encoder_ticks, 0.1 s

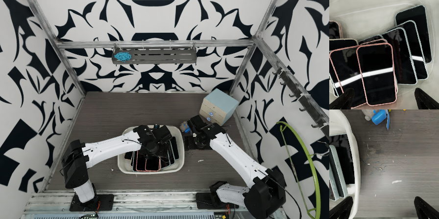R joints 27 71 59 -64 8 25, 230 -213 140, 27 -1 -96, 1 -100 1, 90. L joints -61 102 85 -63 -11 -50, 210 0 123, 24 -6 -97, -17 -99 2, 90. Camera -128 -42 885, 63 -1 -78, -2 -100 0
2355,2853,2723,1318,2139,2335,90,1354,3205,3018,1330,1925,1481,90

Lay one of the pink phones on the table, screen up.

2355,2853,2723,1318,2139,2335,90,1362,3222,3004,1305,1922,1408,91
